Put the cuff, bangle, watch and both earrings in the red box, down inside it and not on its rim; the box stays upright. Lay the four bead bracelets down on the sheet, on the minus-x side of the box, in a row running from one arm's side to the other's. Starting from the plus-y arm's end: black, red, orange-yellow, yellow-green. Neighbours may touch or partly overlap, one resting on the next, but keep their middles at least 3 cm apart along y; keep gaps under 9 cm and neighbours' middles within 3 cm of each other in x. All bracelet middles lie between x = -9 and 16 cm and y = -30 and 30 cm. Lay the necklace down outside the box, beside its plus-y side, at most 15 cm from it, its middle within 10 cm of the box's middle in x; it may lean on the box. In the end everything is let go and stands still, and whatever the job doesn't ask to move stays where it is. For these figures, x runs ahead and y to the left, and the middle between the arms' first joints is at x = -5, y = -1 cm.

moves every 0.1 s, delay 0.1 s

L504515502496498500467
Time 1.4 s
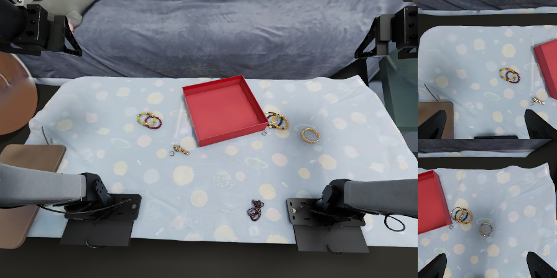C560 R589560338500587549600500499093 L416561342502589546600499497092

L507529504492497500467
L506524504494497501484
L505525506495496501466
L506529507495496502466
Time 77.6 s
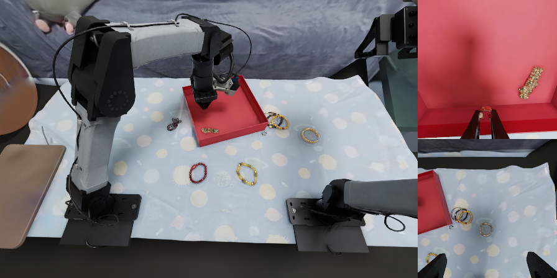C560 R589560338500587549600500499093 L495622356499600500524500403015

L499530501
L496531497497500503490
L493531494495500504490
L492532493495500505490
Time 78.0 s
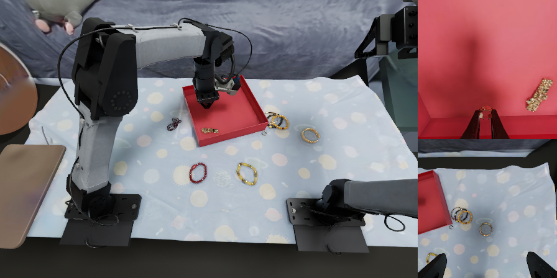C560 R589560338500587549600500499093 L497625358502600503524502403015

L493532494495500504490
L493533493495500504490
L492534492495500505490
L493531492495499505490
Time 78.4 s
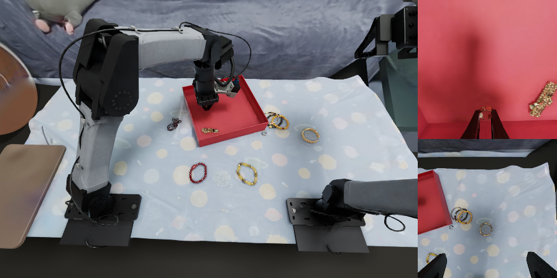C560 R589560338500587549600500499093 L497627358502600503524502403015

L493528493495499505490
L493526493495499504490
L493525493496499504490
L493524493496499504490
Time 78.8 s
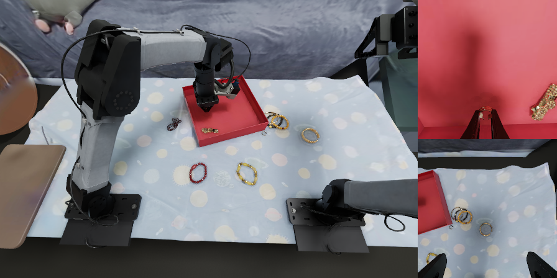C560 R589560338500587549600500499093 L496629358501600502524502403015

L493523493495499504490
L494519494496499504490
L496512497498500502490
L498505499
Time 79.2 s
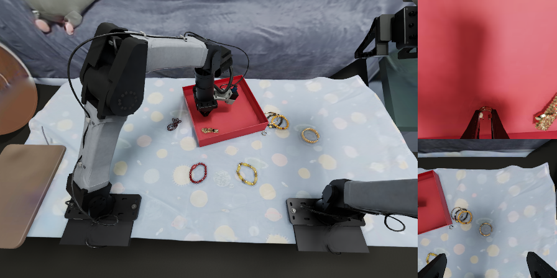C560 R589560338500587549600500499093 L495634357498600499524499403015

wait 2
L499502500
L499502500
hold
L499502500
L499502500
hold
L499502500
L499502500
R498515499496500500465 L499502500500500501516
R496530497491500500465 L499502500500500501516
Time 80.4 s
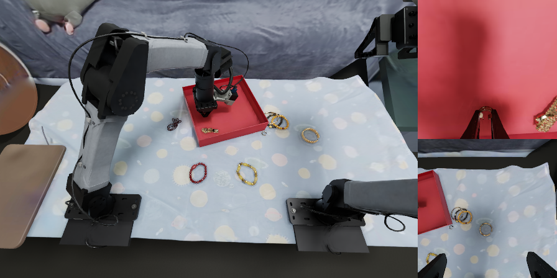C560 R589561338500588548600500499083 L495634356498600498524499403016

R496543496489501500460 L500496502500499501513
R494545496490501499465 L501490505
R494543495491501499478 L503485508501498501500
R494541493492501499494 L504473509502495500500
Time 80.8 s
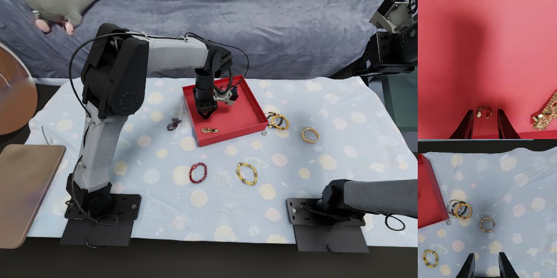C560 R588574338499593538600501499026 L495634356498600496524497403029

R495540493493501499500 L505462509503492499500
R495541492492501499500 L505455508504491498500
R494542492492501499500 L494457506504490498500
R494542493492501499500 L483460503504489498500
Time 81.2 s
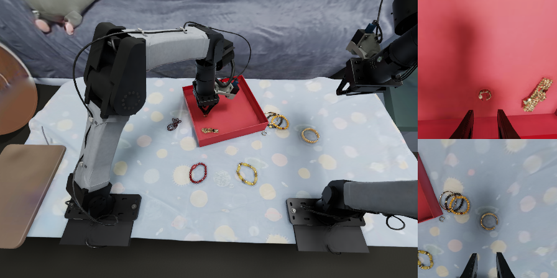C560 R586588336499596529600501499023 L495627356496600495530496405029

R494543493491501499500 L474458502505489497500
R495544493491501499500 L466458498506489497500
R495547493490501499500 L462463495505490497500
R495548493489501499500 L460470493504491498500
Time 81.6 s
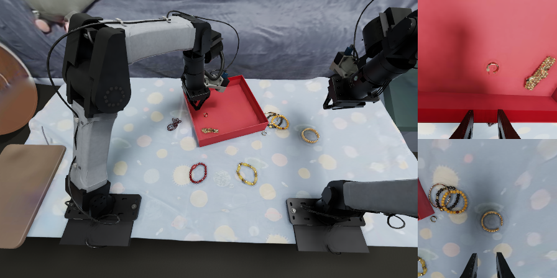C560 R584601335500598522600501498023 L485621355496600494541496409029

R496534494491501499500 L473476497505494498500
R496532493491501499500 L473478497505494498500
R496534495492501499500 L470478496505494498500
R495541493490500500500 L461477494505492498500
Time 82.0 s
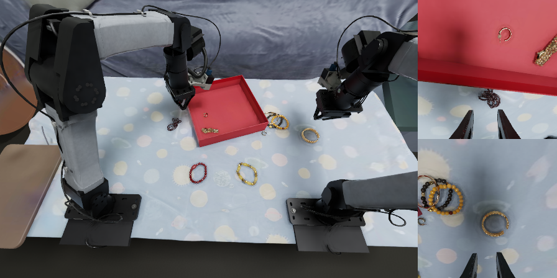C560 R583612334500599514600500497023 L474618353496600493548496413029

R496532492491500500500 L473477498506494498500
R497526492492500499500 L473478498505495498500
R496525495493500499500 L470480497505495498500
R496529494491500499500 L461481496504493499500
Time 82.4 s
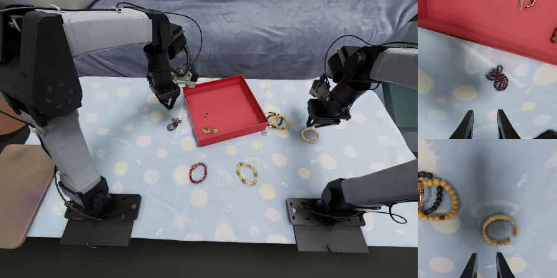C560 R582622333500600507600500497023 L462616351496600494556497417029

R497523492492500499500 L459479496505493498500
R499513493495500499500 L460479496506494499500
R499506495 L460480495505495499500
R499505496 L460481496505495499500
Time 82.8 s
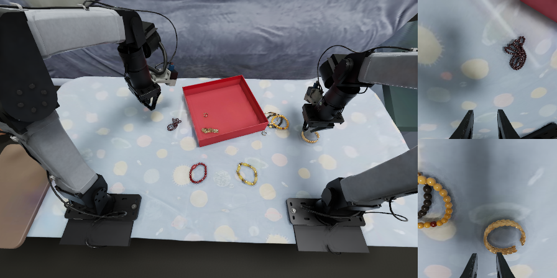C560 R581627333500600501600500496023 L448614349497600493566497425029

R499505496 L459482495505495499500
R499505496 L459483494505495500500
R500505497 L475484496505498500500
R500504498 L478485497504498500500
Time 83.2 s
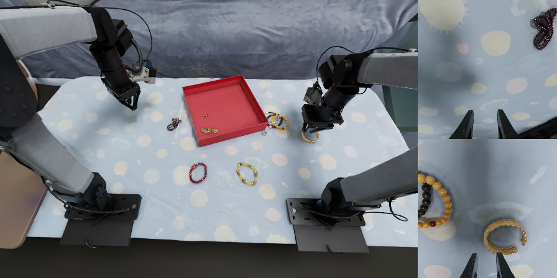C560 R581627332500600500600500496023 L434613348498600494573497432029

R500502498 L479486497504498500500
L476486496504497500500
L480485496504497500500
L487485497504499500500
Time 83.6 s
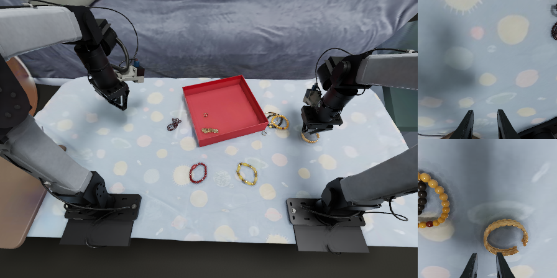C560 R581628332501600499600499497023 L426612347499600494577497436029

L490486497504499500500
L491486496503499500500
L491486496503498500500
L491486497504498501500
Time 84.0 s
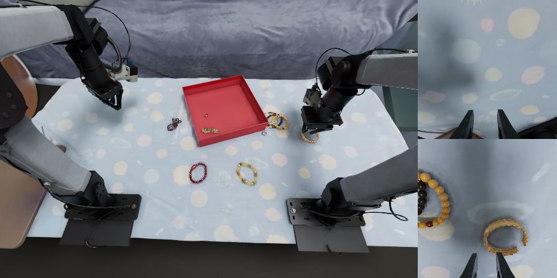C560 R581628332501600499600499497023 L422612347499600495579498439029

L492486497504498501500
L492486496504498501500
L492487497503498500500
L495487497503499500500
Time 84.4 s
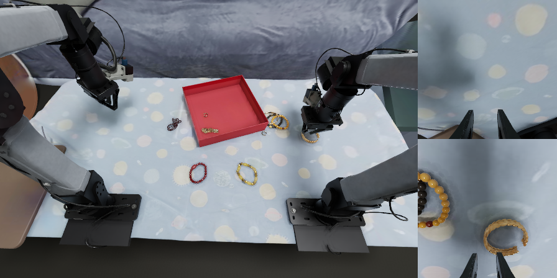C560 R581628331501600499600499497023 L420611347499600495581498442029

L498487498503500501500
L500487498503501501500
L500487499503501501500
L500487499503501501500
L501487499503501501500
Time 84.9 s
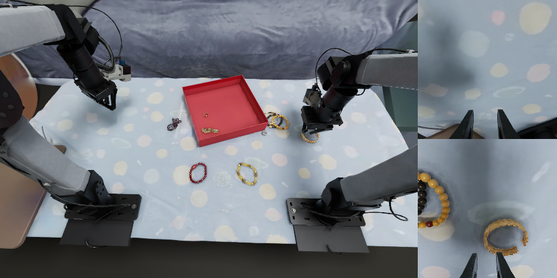C560 R581628331501600499600499497023 L419611346499600495582498443029

L501488500504501500500
L501491501503501500500
L501495502
L500498502
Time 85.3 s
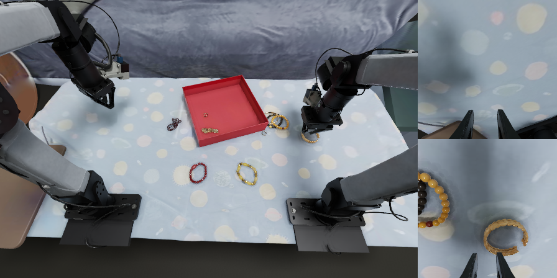C560 R581628331501600499600499497023 L419609346499600498582499443029

L500498503
L500499503
L500499503
hold
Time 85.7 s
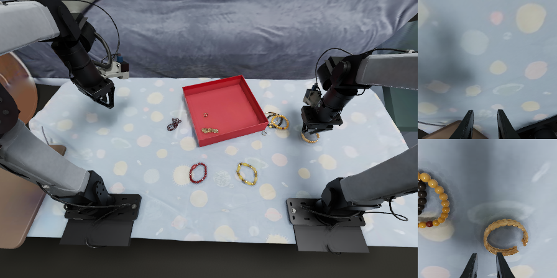C560 R581628331501600499600499497023 L419608346499600498582500442029

hold
hold
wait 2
R499505502
R499509503
